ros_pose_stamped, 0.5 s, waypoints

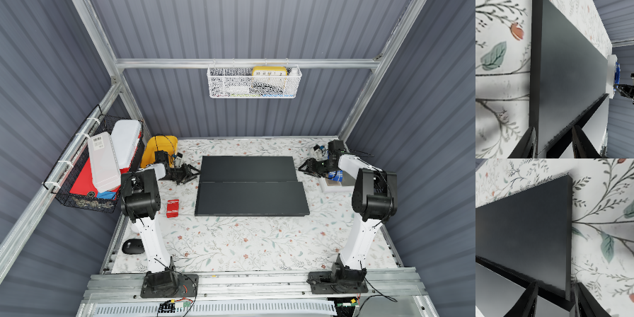R 466 -269 70, 37 53 -76, -2 -81 -58, 37. L 467 255 45, 37 -73 -57, 4 -60 80, 38. Camera -113 67 887, 63 -2 -78, -2 -100 1
right_pose: {position: {x: 0.4661, y: -0.2694, z: 0.0698}, orientation: {x: -0.936, y: 0.065, z: -0.177, w: 0.297}}
right_gripper: {position: 0.0370}
left_pose: {position: {x: 0.4671, y: 0.2551, z: 0.0446}, orientation: {x: 0.880, y: 0.103, z: 0.160, w: 0.435}}
left_gripper: {position: 0.0378}

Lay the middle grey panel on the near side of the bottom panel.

right_pose: {position: {x: 0.3487, y: -0.2741, z: 0.0682}, orientation: {x: -0.901, y: 0.051, z: -0.107, w: 0.418}}
right_gripper: {position: 0.0434}
left_pose: {position: {x: 0.3774, y: 0.2558, z: 0.0603}, orientation: {x: 0.878, y: 0.092, z: 0.181, w: 0.434}}
left_gripper: {position: 0.0425}
